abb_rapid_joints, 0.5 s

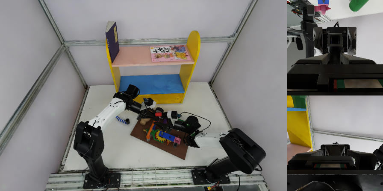R joints 33 87 25 70 -40 4, 262 -14 223, 31 94 11, -95 32 -3, 54. L joints -26 102 88 -54 68 69, 264 -3 249, -28 -89 -36, 95 -32 4, 17. Camera -118 62 877, 65 -1 -76, -3 -100 -2
T_ROB_R: MoveAbsJ [32.5,87.0,25.1,70.3,-39.6,3.8], vmax, fine, tool0;
T_ROB_R: g_MoveTo 53.6;
T_ROB_L: MoveAbsJ [-26.2,102.1,87.8,-54.2,68.2,68.7], vmax, fine, tool0;
T_ROB_L: g_MoveTo 17.1;

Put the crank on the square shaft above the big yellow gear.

T_ROB_R: MoveAbsJ [33.1,86.9,25.1,70.1,-38.2,3.5], vmax, fine, tool0;
T_ROB_R: g_MoveTo 13.9;
T_ROB_L: MoveAbsJ [-26.2,102.1,87.7,-54.2,68.2,68.6], vmax, fine, tool0;
T_ROB_L: g_MoveTo 2.6;
